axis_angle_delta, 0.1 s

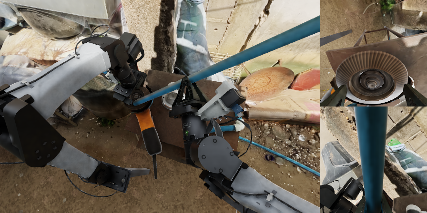R 297 44 293, 94 31 15, 32 -63 -71, 20. L 323 254 111, 1 0 -100, 97 -22 1, 86. Camera 94 23 615, 35 21 -91, 25 -96 -13

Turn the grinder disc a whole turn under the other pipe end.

right position: 0.3 -0.4 -1.2; rotation: -0.84 0.54 0.07 1.1; gripper: 0.0
left position: -0.9 0.1 -1.4; rotation: 0.14 0.95 0.29 3.0; gripper: 8.6
